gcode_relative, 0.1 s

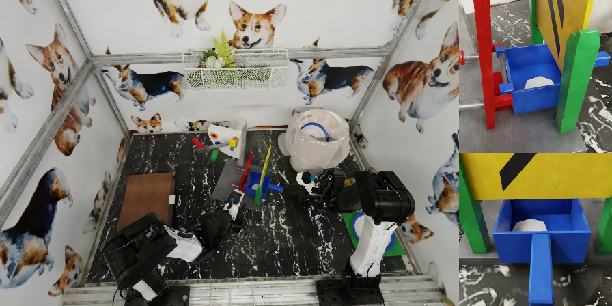R 353 -167 59, 32 92 -22, 94 -33 -1, 36. L 275 29 103, 78 -53 -33, -56 -83 -1, 28. Camera -128 69 894, 63 -1 -77, -3 -100 -1

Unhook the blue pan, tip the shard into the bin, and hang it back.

T1 G91 G1 X1.8 Y4.2 Z-1.2 A0.1 B-0.4 C-0.4 S36.5
T2 G91 G1 X0.0 Y0.0 Z0.0 A0.0 B0.0 C0.0 S27.4
